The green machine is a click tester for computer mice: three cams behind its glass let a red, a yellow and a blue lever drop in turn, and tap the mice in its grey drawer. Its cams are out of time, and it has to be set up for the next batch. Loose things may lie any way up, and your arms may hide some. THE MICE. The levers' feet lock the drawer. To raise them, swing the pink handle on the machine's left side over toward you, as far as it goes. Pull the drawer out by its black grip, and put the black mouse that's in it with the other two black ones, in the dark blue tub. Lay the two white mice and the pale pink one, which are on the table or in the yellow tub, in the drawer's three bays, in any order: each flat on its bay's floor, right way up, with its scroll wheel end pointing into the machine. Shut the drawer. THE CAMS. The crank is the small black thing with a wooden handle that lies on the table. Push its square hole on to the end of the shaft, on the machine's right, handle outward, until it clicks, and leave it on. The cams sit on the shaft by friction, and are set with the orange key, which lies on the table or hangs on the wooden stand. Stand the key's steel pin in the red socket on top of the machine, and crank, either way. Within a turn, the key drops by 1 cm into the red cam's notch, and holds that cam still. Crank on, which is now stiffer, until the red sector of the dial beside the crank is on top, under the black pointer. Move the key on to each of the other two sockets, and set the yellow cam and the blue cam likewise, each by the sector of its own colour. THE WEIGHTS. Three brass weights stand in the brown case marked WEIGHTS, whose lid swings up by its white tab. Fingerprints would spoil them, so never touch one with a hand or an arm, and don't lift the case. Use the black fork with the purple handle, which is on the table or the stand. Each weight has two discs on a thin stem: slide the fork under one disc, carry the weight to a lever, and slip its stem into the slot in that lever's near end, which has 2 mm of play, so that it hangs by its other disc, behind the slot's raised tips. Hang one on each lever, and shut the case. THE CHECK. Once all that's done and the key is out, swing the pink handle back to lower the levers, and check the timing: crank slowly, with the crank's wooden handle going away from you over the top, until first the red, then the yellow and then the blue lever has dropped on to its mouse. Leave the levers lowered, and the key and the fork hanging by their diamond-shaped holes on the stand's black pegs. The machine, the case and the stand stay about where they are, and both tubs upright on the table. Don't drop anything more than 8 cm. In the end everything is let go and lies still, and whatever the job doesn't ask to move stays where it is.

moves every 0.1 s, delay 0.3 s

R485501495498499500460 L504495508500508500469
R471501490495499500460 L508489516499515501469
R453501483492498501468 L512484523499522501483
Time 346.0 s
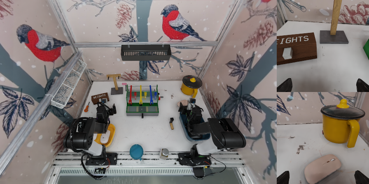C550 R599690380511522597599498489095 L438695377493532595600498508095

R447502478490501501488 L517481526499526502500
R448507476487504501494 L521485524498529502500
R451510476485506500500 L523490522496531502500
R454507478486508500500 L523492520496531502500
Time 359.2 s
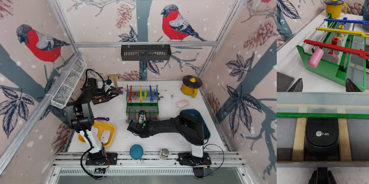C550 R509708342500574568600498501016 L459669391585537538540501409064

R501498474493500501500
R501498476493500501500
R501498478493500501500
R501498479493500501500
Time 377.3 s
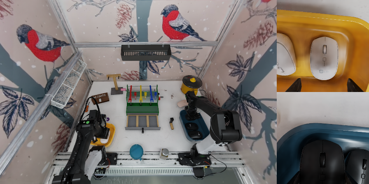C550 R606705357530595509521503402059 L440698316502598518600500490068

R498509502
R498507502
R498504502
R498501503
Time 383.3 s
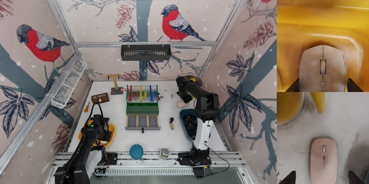C550 R602699397540590518542500409076 L440712317502598518599500488068

R502502500
R502502500
R502502500
R502502500
R502502500
R501502500
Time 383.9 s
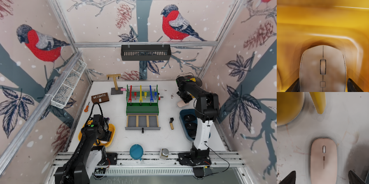C550 R602699397541589518542500409076 L440712317502598518599500488068

R501502500
R501502500 L500500499500500500493
R501502500 L500500499500500500493
R501502500 L500499500500500500486
L500499500500500500486
L500499500500500500486
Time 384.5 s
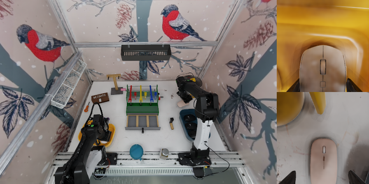C550 R602699397541589518542499409076 L440712317502598517599500488062

L500499500500500500493
L500499500500500500493
L500499500500500500493
hold
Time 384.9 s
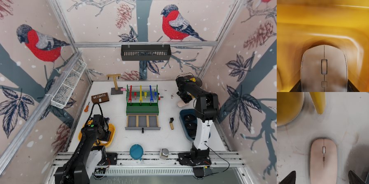C550 R602699397542589518542499409076 L440712317502598517599500488059

hold
hold
L500486500
L500472501
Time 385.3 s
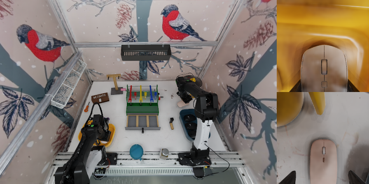C550 R603699397542589518541499409076 L440712317502598517599500488059

L505452504
L511440507502500501490
L527443509502498503490
L538452510501494504490
L545462512501490505490
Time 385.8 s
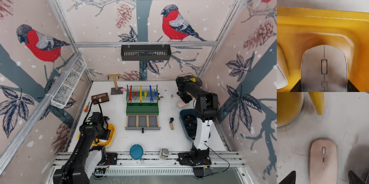C550 R603699397542589518541499409076 L442700319503598518599500485059

L545467517503485506490
L547472523508482505490
L550475527512482504490
L552479529515482501490
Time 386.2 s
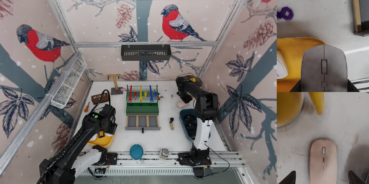C550 R603699397542589518541499409076 L461686323499598519597505478059

L554482532517484499490
L556489534519485496490
L559493536520487494490
L561502537520488491490
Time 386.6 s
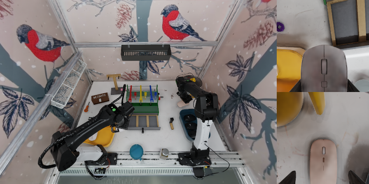C550 R603699397542589518541499409076 L477681329493597525598510486059

L563508538520490489490
L556516536519491488490
L551520535518492488490
L535521530514493490490
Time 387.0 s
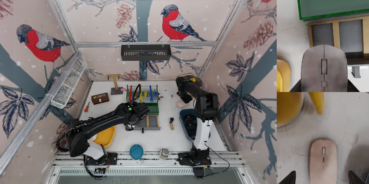C550 R603699397542589518541499409076 L494684337494593537599509493059

L520525524511495493490
L509517517508496496490
L505507513506497497490
L505498511506497497490
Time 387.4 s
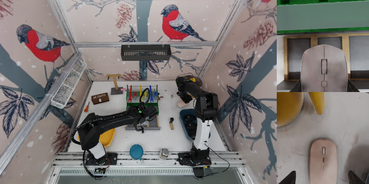C550 R603699397542589518541499409076 L506693344499589546600502498059

L503497509505497498490
L501498508505497499490
L500498507504497499490
L500498507504497499490
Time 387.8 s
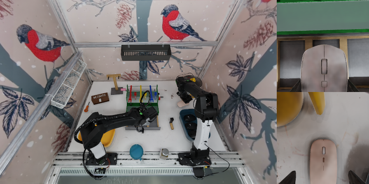C550 R603699397542589518541499409076 L507695345501588548600500498059

L500499506504497499490
L500499506504497499490
L500499506504497499490
L499499506504497500490
L499499506504497500490
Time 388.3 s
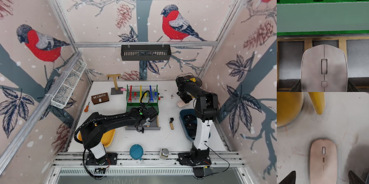C550 R603699397542589518541499409076 L508695345501588548600500498059

L499499505503498500490
L499500504503498500490
L499500504
L499500504
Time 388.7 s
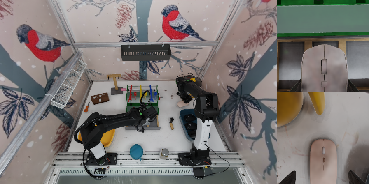C550 R603699397542589518541499409076 L508695346501587549600500499059

L499499504
L499499504
L499500504
L499499504
L500499503
L499500503
L499500503
L501508506
L504516508501498500490
L504524508495498500490
L504526508489499500490
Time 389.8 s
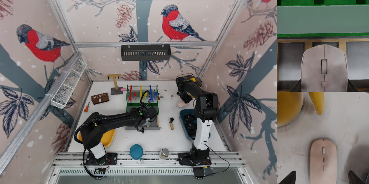C550 R603699397542589518541499409076 L508695346501587550600499499059

L502518506490499499490
L505513504488500498490
L508509502487501497490
L507509502487502498490
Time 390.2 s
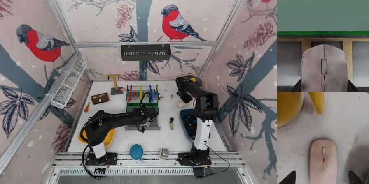C550 R603699397542589518541499409076 L507704348497590543600502502059

L504510500488502499490
L503510497489502499490
L503509497490502499490
L503505499493502499490
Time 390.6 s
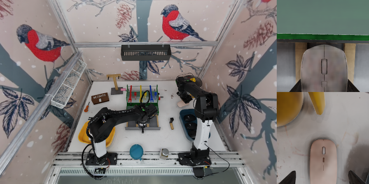C550 R603699397542589518541499409076 L508707349500594533600500502059

L503505500494502500490
L504505501495502499490
L503505501496501499490
L502504501497501500490
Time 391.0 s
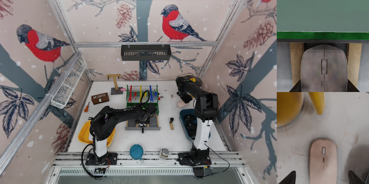C550 R603699397542589518541499409076 L508709348500597526600500501059

L502503501
L502503501
L502503501
L502503501
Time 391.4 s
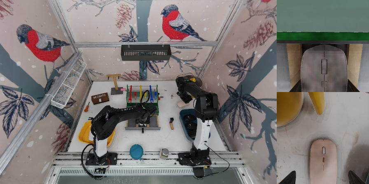C550 R603699397542589518541499409076 L509710348500597524600499501059

L501503501
L501502500
L501502500
L500502500
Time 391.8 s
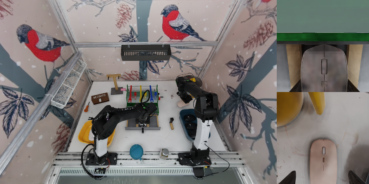C550 R603699397542589518541499409076 L509710348500597523600500500059

L500502500
L501502500
L500502500
L500502500
L500502500
L501502500
R500512499 L500502500500500499521
R499524498 L500502500500500499521
R499531498 L500502500500500500515
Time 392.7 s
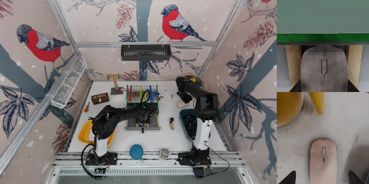C550 R603699397542589518541499409076 L509710348500597523600500500059

R498530502
R498524506 L497491499507499500500
R498520507503500500500 L497479499515499499500
R499512506503500500500 L496469499523499499500
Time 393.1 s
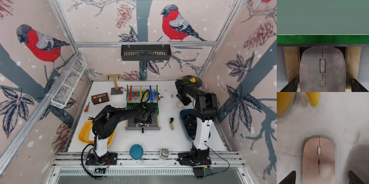C550 R603708394542589515542496409076 L509711348500597523600500500079

R499506505 L498459500528498498500
R500502504 L498450502524497497500
R500501503 L495446503518496497500
R500501502 L491445501513495499500
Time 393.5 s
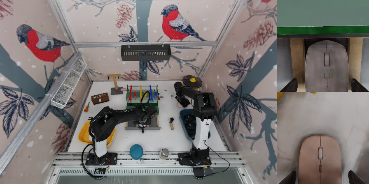C550 R602713395542589517542497409076 L508707346500594535600501498079

L492456500509496499500
L479467496505497500500
L464478491502497500500
L453482488
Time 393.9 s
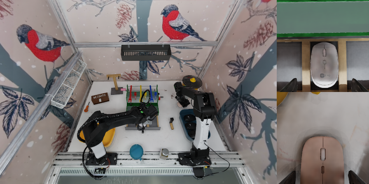C550 R602712396542589518542498409076 L508693347502588547600499499079

L462487490
L464493491499499501500
L463499490
L454502487497501501500
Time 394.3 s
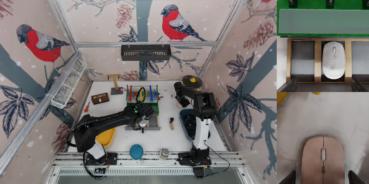C550 R602713396542589518542499409076 L498688344501588548600498502079

L464498488
L467496489498502499500
L465499489497502500500
L456503486497501501500
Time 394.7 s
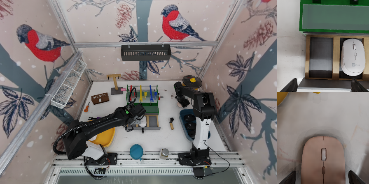C550 R602713396542589518542499409076 L486688342499589546600499504079

L466501487498502500500
L467501487498503500500
L465502488497503500500
L457504486496503501500
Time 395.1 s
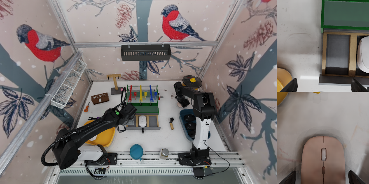C550 R602713396542589518542499409076 L475689339499590544600499505079

L468502487497504501500
L470502486497505500500
L468504485497505500500
L460505484496504500500
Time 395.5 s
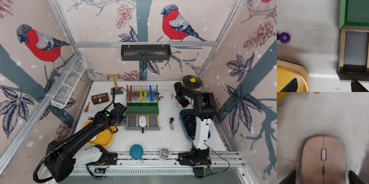C550 R602713396542589518542499409076 L462689337498591541600499507079

L471504486497505500500
L473504486497506500500
L471506486497507500500
L463505485497506500500
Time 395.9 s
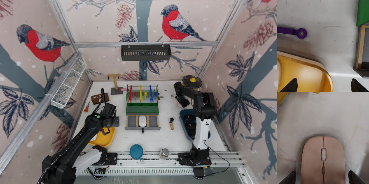C550 R602713396542589518542499409076 L450689334498592538600499509079

L474504488498507500500
L477504488498509500500
L475505488498510499500
L466505487498507499500
